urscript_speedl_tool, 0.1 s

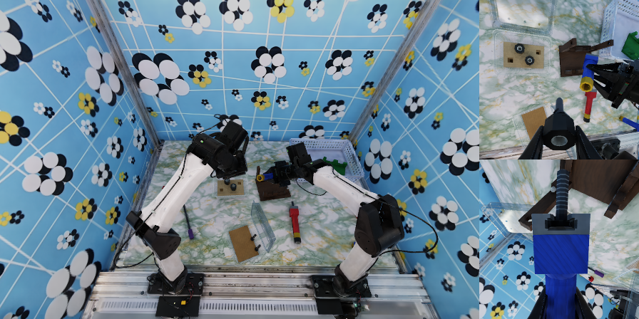R 115 718 498, -66 69 30, 19 54 -82, 26. L -9 584 427, 27 89 37, 95 -32 8, 28. Camera 896, 0 77 64, 100 0 0

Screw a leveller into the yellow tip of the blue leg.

speedl(in_tool([0.000, 0.000, 0.000, 0.00, 0.00, 0.00]), a=5) # right
rq_move(255) # right
speedl(in_tool([-0.014, 0.042, -0.002, -0.20, 0.07, -0.68]), a=5) # left
rq_move(255) # left
